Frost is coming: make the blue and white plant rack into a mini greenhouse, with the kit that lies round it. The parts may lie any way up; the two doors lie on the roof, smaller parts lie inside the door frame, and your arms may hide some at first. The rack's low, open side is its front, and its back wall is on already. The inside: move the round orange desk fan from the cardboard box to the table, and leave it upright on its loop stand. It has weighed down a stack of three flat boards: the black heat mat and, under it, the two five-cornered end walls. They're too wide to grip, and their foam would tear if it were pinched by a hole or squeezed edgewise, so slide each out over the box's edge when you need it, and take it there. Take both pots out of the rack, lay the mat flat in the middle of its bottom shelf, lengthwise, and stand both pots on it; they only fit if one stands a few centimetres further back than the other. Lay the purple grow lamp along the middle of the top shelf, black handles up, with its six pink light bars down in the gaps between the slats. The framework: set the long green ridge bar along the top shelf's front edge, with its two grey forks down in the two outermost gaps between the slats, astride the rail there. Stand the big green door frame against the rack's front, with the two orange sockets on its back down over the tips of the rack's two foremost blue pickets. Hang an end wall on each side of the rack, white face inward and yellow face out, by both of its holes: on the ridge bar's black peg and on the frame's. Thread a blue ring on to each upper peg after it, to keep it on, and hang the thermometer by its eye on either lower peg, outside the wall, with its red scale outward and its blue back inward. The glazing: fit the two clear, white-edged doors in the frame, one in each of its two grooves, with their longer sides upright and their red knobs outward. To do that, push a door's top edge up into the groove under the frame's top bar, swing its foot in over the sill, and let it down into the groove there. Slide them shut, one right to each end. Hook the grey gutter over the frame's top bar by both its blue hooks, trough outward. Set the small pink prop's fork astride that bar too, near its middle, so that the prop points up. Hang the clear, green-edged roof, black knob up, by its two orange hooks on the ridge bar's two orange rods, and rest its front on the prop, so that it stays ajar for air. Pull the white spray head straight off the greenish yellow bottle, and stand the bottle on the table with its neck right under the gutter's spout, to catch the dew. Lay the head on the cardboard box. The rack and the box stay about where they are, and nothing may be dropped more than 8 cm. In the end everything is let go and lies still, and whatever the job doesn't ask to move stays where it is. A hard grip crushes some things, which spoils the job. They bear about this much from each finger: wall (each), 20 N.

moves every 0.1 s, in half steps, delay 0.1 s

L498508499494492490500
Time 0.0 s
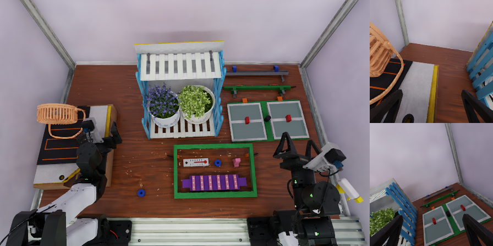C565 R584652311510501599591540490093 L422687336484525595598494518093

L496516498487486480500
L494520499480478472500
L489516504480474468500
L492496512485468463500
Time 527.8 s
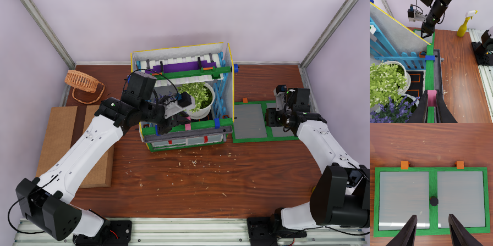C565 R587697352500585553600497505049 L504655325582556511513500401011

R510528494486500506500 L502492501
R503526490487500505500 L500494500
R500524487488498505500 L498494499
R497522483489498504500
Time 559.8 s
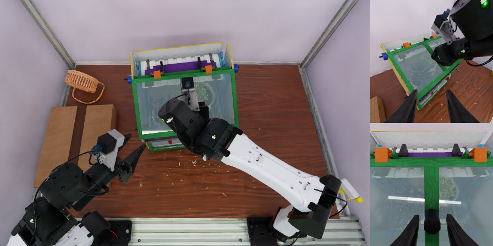C565 R501648335491557581599499512043 L470633300558522578580500440045

R515472465498502499500 L488494510503492499500
R516468459497500501500 L503508513499488497500
R518466455496498500500 L518522513498486495500
R538472441485488495500 L532538511494488495500
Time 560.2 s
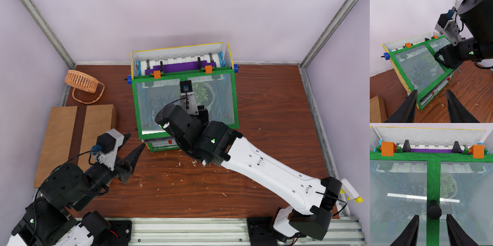C565 R501647331491559580599497513043 L471633300557521579581500442045

R554472431476480490500 L535548515491488496500
R552476441479480494500 L520532519495486497500
R561482443476476495500 L518522513497486496500
R570500448471472495500 L518520509500486496500
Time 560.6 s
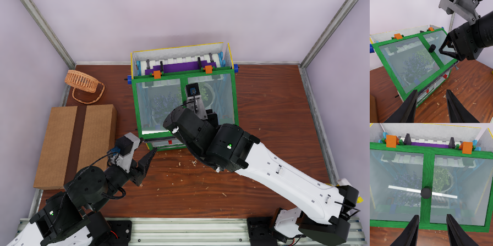C565 R507642324488565575598495520043 L477641300556525579582498442045

R569512456470472492500 L519520507500488496500
R573520451469472491500 L518524509500486496500
R571524446470470494500 L516522512501482494500
R569530447470470494500 L517518511502484492500
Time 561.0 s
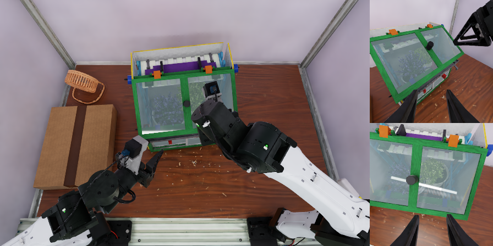C565 R518640319482572567596497529043 L481645300554525580583498444045

R573528447473472496531 L525528508503480490500
R571524446474470498531 L535538506503474490500
R565526450477472497516 L538540503503474490500
R563526453480474499500 L536546504504470491500
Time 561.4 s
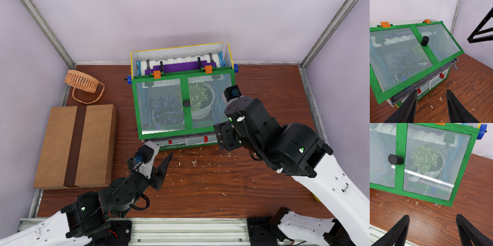C565 R532641315479578558593498536073 L488651298551525582585497448045

R560526456482474500500 L530546503505468489500
R561528459482476500500 L532548498505470489500
R562526461486480502500 L534548494506470487540
R560526465487482503500 L533550492507470486540
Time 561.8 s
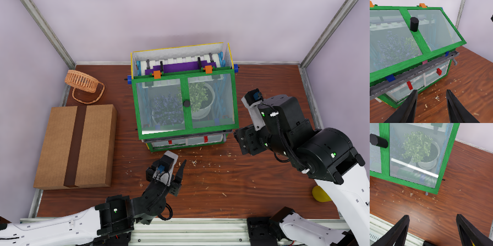C565 R545642312477582553592500540073 L497662297543526586589499455054

R562526466489486504500 L532554489507470486524
R537520471491486505500 L515532496507476486500
R527522473494486504500 L514530494508476484500
R528522476494488504500 L517534488510476485500
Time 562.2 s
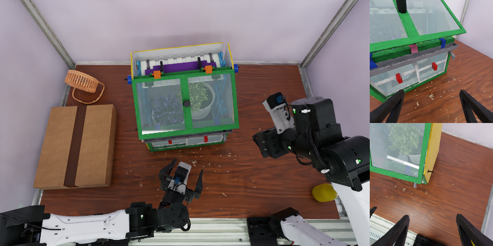C565 R557644310478583552592500539073 L504672294536523590593499463087

R538524477494494504500 L530556479511478487500
R526518479496494504500 L518544486509482491500
R515516478496492504500 L515536487509482487500
R515518478495492506500 L518532486511480483500
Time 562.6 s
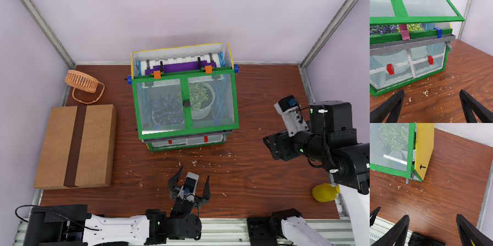C565 R564645309480583552593499537073 L509681290532519593595499468087

R521520479495496506500 L527552477512482488500
R529522477496498504500 L530562475512484493500
R527520473496496504500 L529556477514484489500
R520518474495494506500 L522536482512484488500
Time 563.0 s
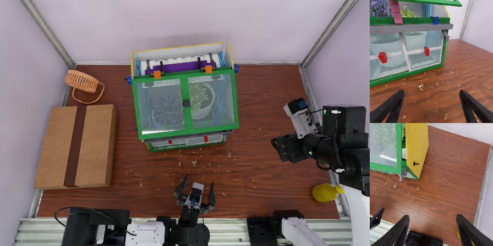C565 R570646308482583553594499534073 L513691287528515595596500472087

R521520470495492506500 L516536486511486492500
R525524468495492506500 L512534486510488494500
R533528460495494506500 L506536487508490497500
R531528455496490507500 L504538488506492501500
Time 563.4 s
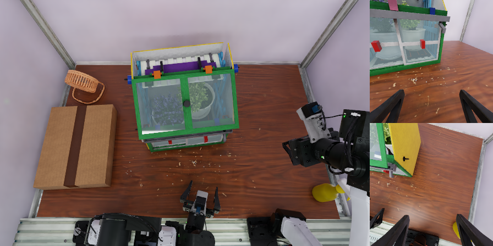C565 R580647305487584553596497528073 L518700283525509596597497475087

R536528453498492508500 L499528493505492503500
R539528452500494509500 L500522496505492503500
R530528457502492510500 L498522495504494504500
R530528461505492509500 L496520496504496506500
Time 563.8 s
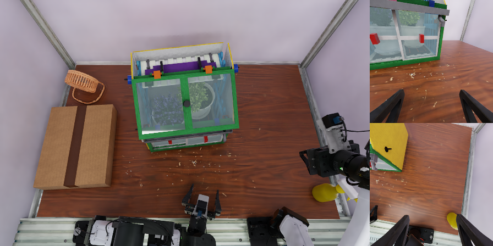C565 R591650299492585553598496521073 L519704282524507597597496476087

R532528467509494509500 L496516498503496508500
R537526469512498508500 L496512498502498510500
R538528472513500509500 L496512500504498511500
R537530474515500510500 L496512500504498511500
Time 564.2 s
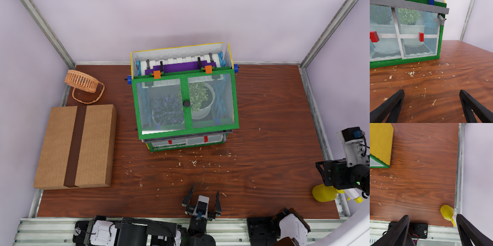C565 R604654291499584554599494511073 L519705281524507597597496476087

R541532476518502509500 L496514500504496511500
R519524489517496511500 L493514501502496510500
R518522486521498508500 L496510500502496510500
R522524482522504504500 L496506500501498507500
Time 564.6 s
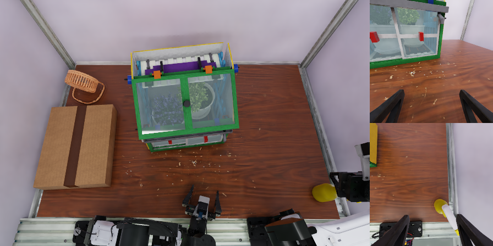C565 R614659285503583555600495502073 L519706281523507597597499477087

R528526474522510504500 L497504501
R526528475522508504500
R520524481522506504500
R514522485522504504500
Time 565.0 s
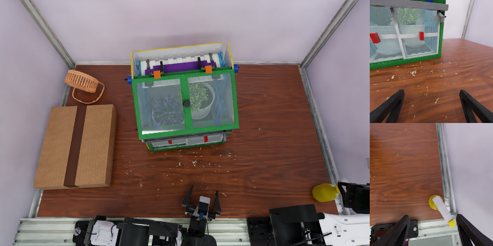C565 R621663277509581558600495492073 L519706281522507597597501477087

R503512499521500503500
R499510502519500503500
R496508504518502504500
R496510500519504507500
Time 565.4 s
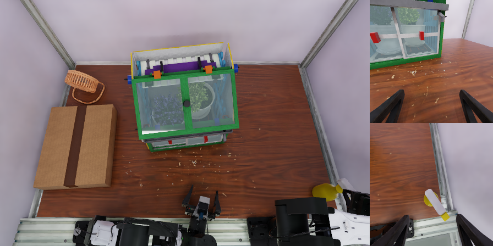C565 R625666273513580559599493488073 L519707281522507597597501477087

R494510504519504507500
R492508507519502507500
R491508509520502510500
R491508509520504510500
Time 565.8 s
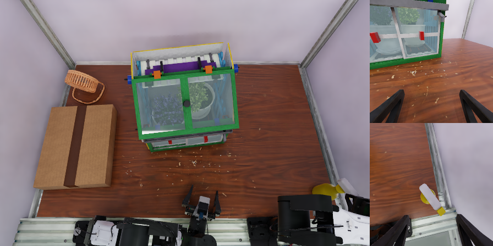C565 R627667270515579559598493484073 L519707281522507597597501477087

R492510507521506512500
R488506512519506512500
R487502518518502509500
R485500522518500509500
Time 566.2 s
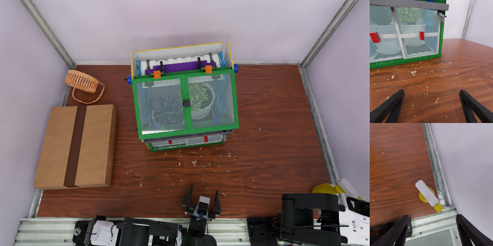C565 R628669268516579560598495481073 L519707281522507597597501478087

R483500521518500509500
R482498522518500509500
R482498522518500509500
R484498519516500508500
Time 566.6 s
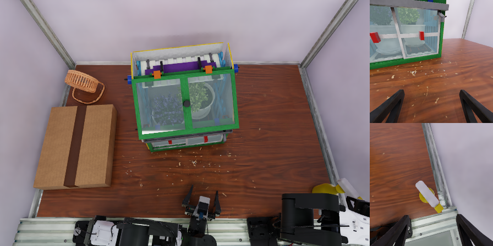C565 R628669268515578561598496481073 L519707281522507597597501478087

R488496514513500506500
R493496510507500504500
R496496504
hold
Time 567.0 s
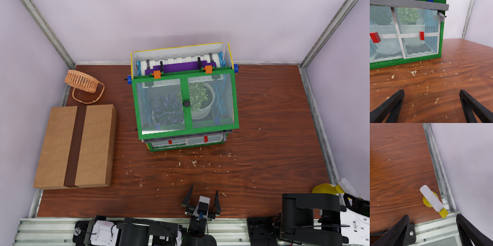C565 R627669270513574565598500480073 L519707281522507597597501478087

hold
hold
hold
hold
R515514510500502496512
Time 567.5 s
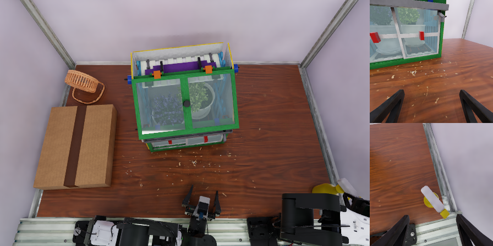C565 R626669271513574566598500480073 L519707281522507597597501478087

R528528520499506493512
R530536526499506493507
R527532527497506492500
R526524524497506492500
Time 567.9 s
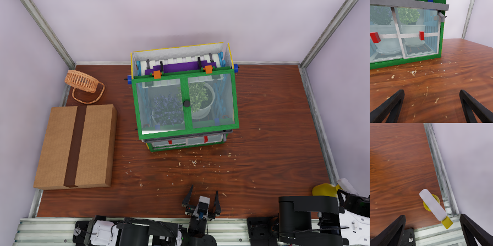C565 R627673274512574566598501481085 L519707281522507597597501478087

R522520520498506495500
R520516514498506495500
R515514510498504495500
R509512509496502496500
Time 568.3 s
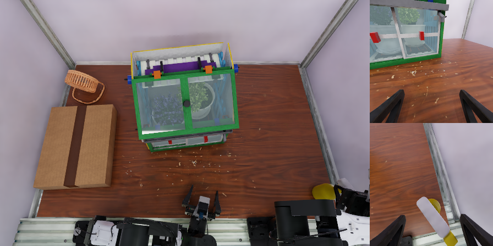C565 R628677277512574567598501481085 L519707281522507597597501478087

R505512507
R505512507496500496500
R504514506
R505512503
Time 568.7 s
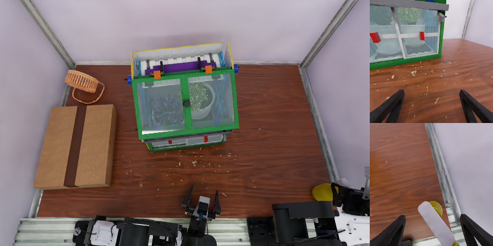C565 R627679280511573567598502482085 L519707281522507597597501478087

R507508499496502496500
R511502496496502496500
R511502496496502496500
R511502496496502496500
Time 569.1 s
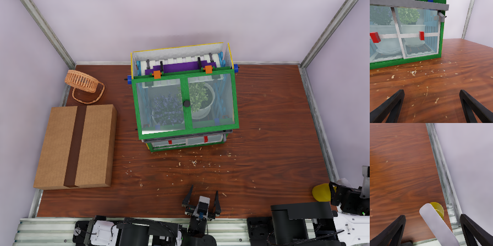C565 R626680280510573567598502482085 L519707281522507597597501478087

R511502496496502496500
R511502496496502496500
R508502497
R505500498
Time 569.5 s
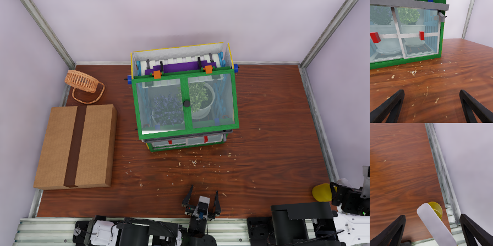C565 R627680280512574566598500482085 L519707281522507597597501478087

hold
hold
hold
hold
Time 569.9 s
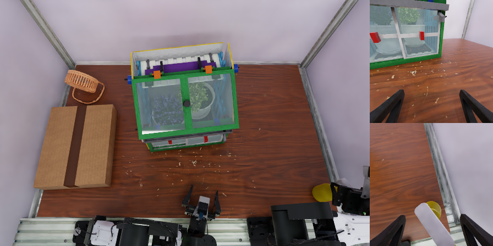C565 R628680280513575565598500481085 L519707281522507597597501478087

R499498502500500500460
R499498502500500500460
R500498500500500500460
R500498500500500500460
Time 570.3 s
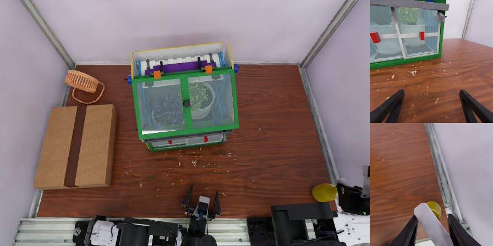C565 R628680280512575565598500481042 L519707281522507597597501478087

R500498500500500500463
R500498500500500500483
R500498500500500500483
R500498500500500500483
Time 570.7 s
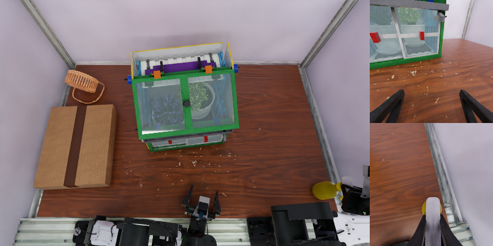C565 R628680280512575565598500481018 L519707281522507597597501478087

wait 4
R489472499501502507490
R479446498501504516490
R460434514500502513490
R443442530501500512490
R420468541499492511490
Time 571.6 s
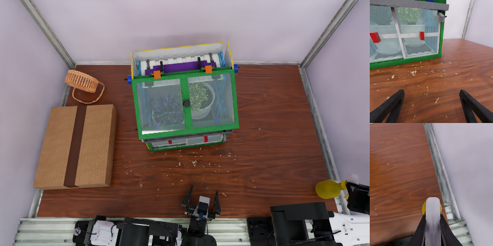C565 R627673280512575565598501481018 L519707281522507597597501478087

R413478542498490508490
R424486536499490506490
R428492533500486504490
R427498531497482505490
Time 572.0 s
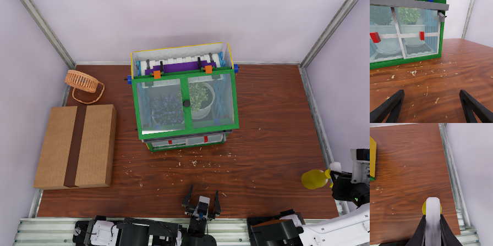C565 R612667288505575566600501492018 L519707281522507597597501478087

R427502531497480505490
R423504529498476504490
R426504528499474502490
R443504525500478500490
